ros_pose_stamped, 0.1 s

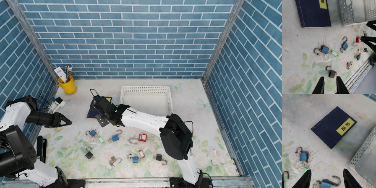R 321 129 149, 51 40 -76, 62 -78 1, 58. L 271 312 161, 22 -64 -74, -24 -77 59, 21. Camera -130 -51 868, 64 -2 -77, -1 -100 1
right_pose: {position: {x: 0.3213, y: 0.1286, z: 0.1494}, orientation: {x: -0.885, y: -0.312, z: -0.329, w: 0.108}}
right_gripper: {position: 0.0585}
left_pose: {position: {x: 0.2707, y: 0.3119, z: 0.1606}, orientation: {x: 0.929, y: -0.075, z: 0.147, w: 0.332}}
left_gripper: {position: 0.0213}

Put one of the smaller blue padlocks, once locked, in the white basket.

right_pose: {position: {x: 0.2977, y: 0.1900, z: 0.1349}, orientation: {x: -0.894, y: -0.369, z: -0.237, w: 0.094}}
right_gripper: {position: 0.0578}
left_pose: {position: {x: 0.2687, y: 0.3110, z: 0.1626}, orientation: {x: 0.927, y: -0.071, z: 0.145, w: 0.338}}
left_gripper: {position: 0.0214}
